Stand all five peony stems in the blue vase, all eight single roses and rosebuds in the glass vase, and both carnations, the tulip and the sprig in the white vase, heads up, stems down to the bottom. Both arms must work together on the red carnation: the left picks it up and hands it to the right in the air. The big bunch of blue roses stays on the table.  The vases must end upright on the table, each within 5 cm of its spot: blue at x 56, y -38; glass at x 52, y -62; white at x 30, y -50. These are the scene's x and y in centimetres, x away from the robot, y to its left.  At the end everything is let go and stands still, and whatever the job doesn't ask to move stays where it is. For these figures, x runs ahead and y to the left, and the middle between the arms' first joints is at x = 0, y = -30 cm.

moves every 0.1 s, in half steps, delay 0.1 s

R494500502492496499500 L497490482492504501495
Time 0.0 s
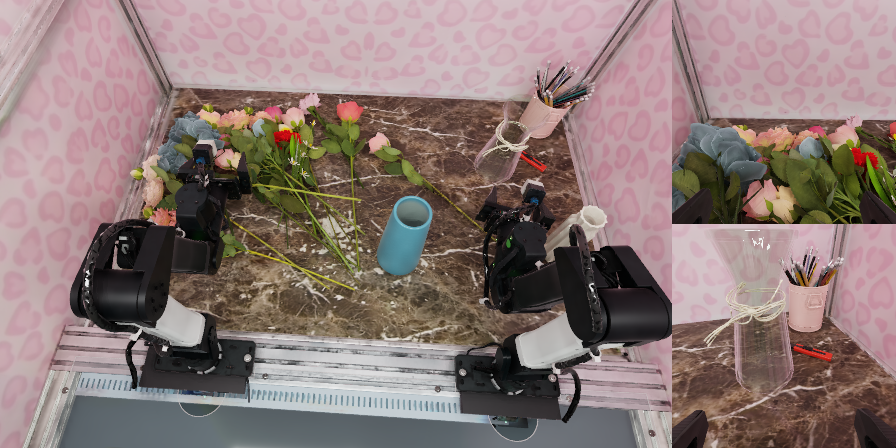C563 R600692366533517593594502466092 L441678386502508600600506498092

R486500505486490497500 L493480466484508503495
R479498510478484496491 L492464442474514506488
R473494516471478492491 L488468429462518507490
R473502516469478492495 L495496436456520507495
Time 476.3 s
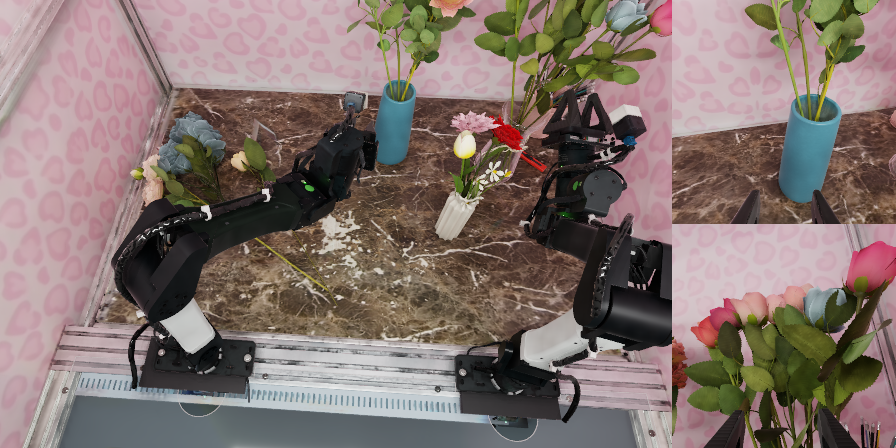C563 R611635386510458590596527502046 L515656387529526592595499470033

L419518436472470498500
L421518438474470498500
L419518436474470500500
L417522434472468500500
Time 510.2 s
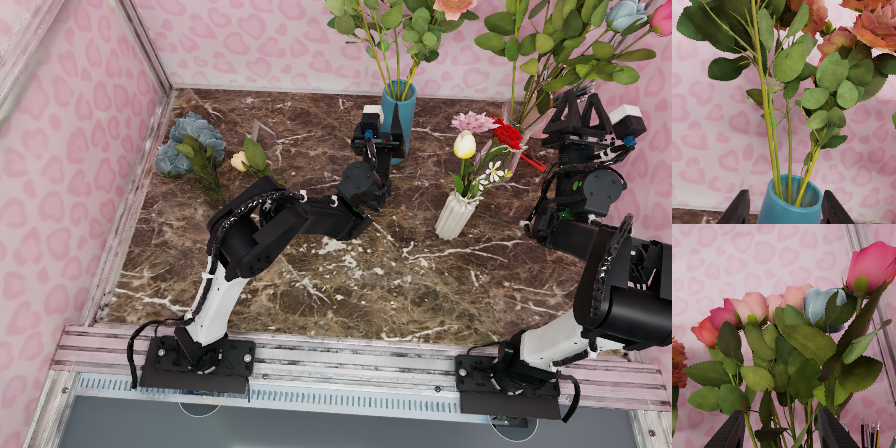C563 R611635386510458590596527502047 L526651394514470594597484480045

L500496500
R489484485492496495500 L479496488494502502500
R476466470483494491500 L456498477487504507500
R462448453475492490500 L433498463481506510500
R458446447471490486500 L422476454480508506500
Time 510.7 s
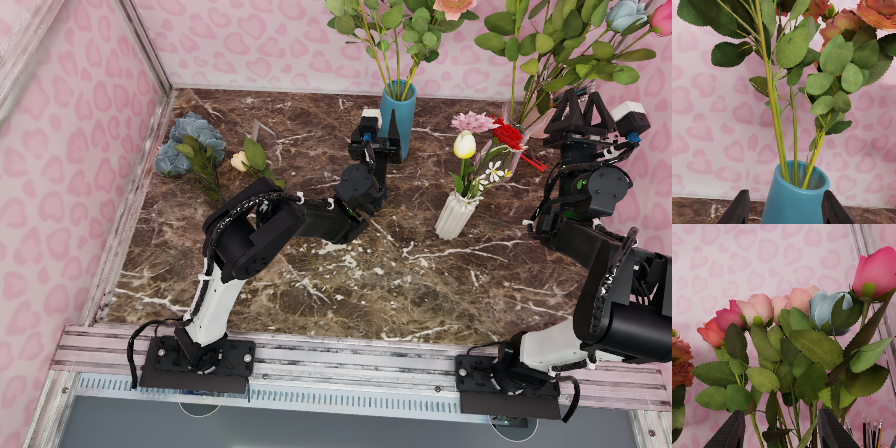C563 R609631383507460592596526504047 L524655392516477596597488481045

R457468457461490487500 L418464454482510503500
R471500484459492491500 L438476471486508503500
R471500486457492491500 L440496473482508505500
R466494481457490489500 L439510469477510510500
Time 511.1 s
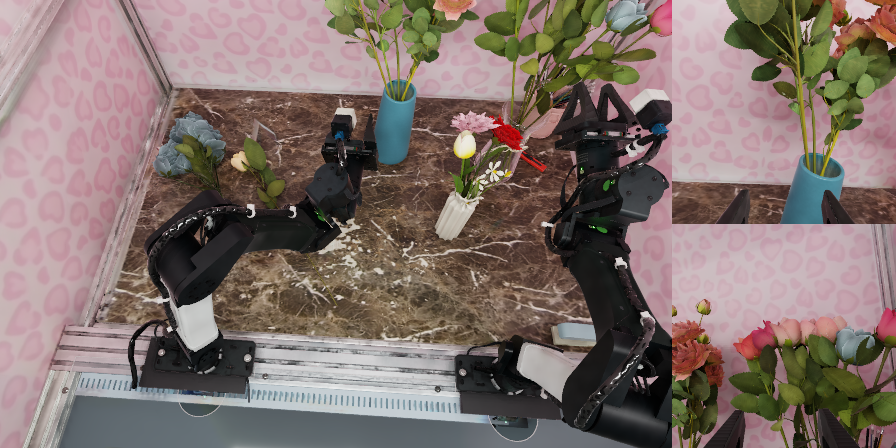C563 R603619373501468595598520506047 L513649386519485597597489479045

R459478465457488487500 L427514460473510514500
R465476467467490489500 L439500467481508508500
R463478465467490489500 L441500466480508506500
R461490467461490489500 L439516465475510510500
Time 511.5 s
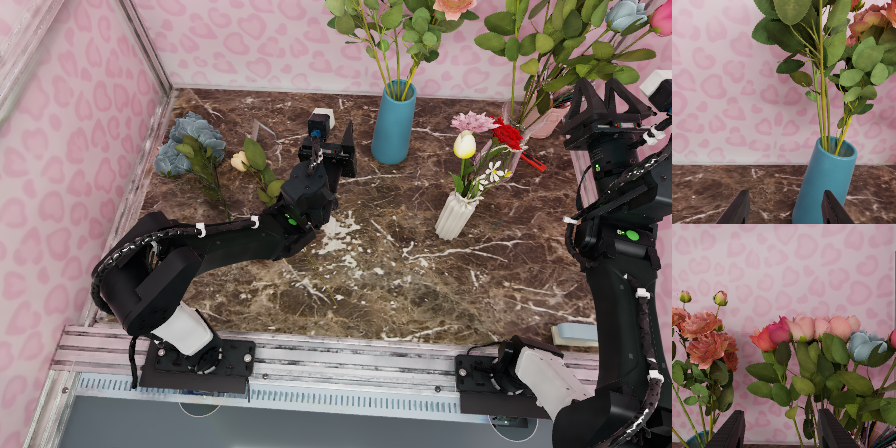C563 R597611367495483598599515507047 L502648380522496597597491477045

R455482461457488489500 L426524458471510514500
R461482463467490491500 L439514465477508510500
R459482457467488489500 L441518460477510510500
R455490457461488487500 L437532459471510514500
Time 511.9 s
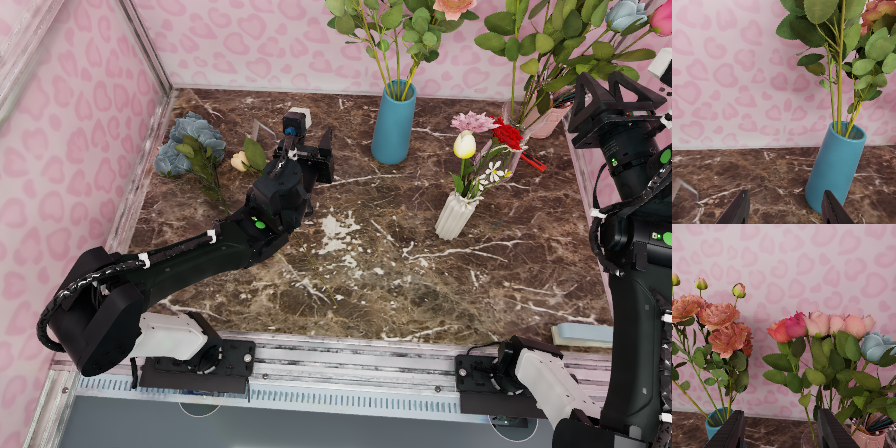C563 R592604362490495599599512510047 L493647376525506597597493476045

R448482452459486485500 L422534452467510517500
R442484450459486485500 L416524446467510515500
R442506454455490483500 L419528444467512515500
R443520460453492484500 L423534444465512515500
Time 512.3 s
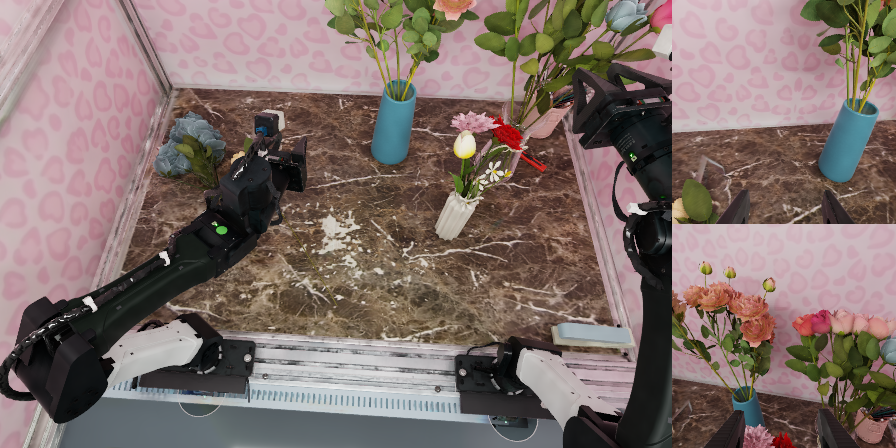C563 R583595353482508598598507518047 L481647370526519595597497474045

R443536466452494482500 L427530443465514515500
R446552476450498482500 L429520443465514515500
R446558478452500480500 L429510441469516514500
R451566486458504479500 L433510439469516514496
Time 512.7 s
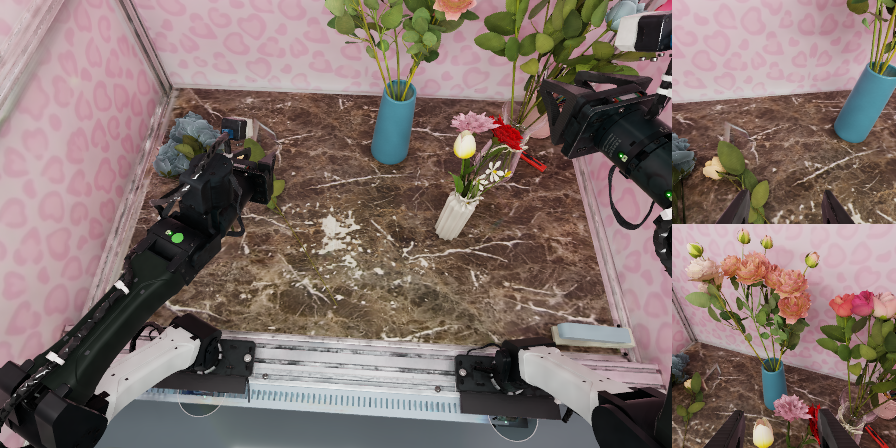C563 R567595347471530591596504529047 L465650363525538589596499473045

R455570493464508481500 L437514437471518512500
R456578501469510484500 L441514436471520512500
R476554502479512490500 L464512447477520510500
R477550508483510491494 L468508444479522508500
